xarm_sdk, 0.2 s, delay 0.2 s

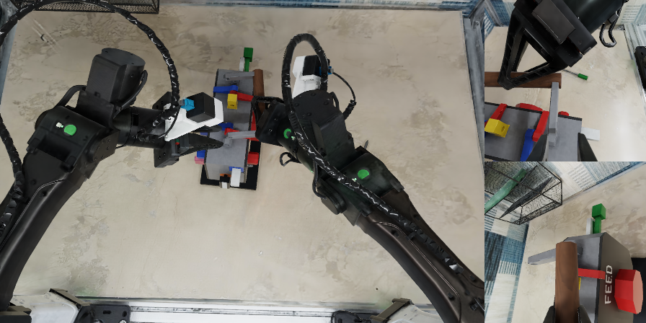R 361 -40 286, 70 50 -51, 8 -77 -64, 17. L 293 38 308, 11 -84 -53, -99 -11 -3, 20. Camera 33 -11 1002, 30 0 -95, 3 -100 1
right.set_servo_cartesian([361.4, -40.5, 286.1, -128.9, -35.1, -29.2])
right.set_gripper_position(158)
left.set_servo_cartesian([293.3, 38.3, 307.6, -176.4, -58.1, -87.0])
left.set_gripper_position(184)

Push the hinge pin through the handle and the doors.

right.set_servo_cartesian([394.1, -96.3, 286.6, -128.9, -35.2, -37.7])
right.set_gripper_position(0)
left.set_servo_cartesian([284.7, -3.9, 280.5, -184.0, -48.9, -73.5])
left.set_gripper_position(189)
